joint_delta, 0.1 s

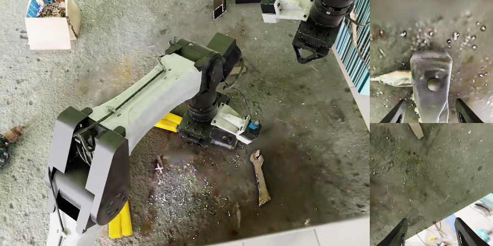R joints 6 125 114 -73 -7 -49, 444 -241 121, 9 14 -99, 82 -57 0, 63. L joints -42 142 120 -69 0 82, 353 -8 17, -1 1 -100, -82 57 1, 67. Camera 3 -3 718, 48 5 -88, -15 -98 -14

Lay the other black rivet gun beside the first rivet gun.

R500500500500500500501 L499500483522499500501
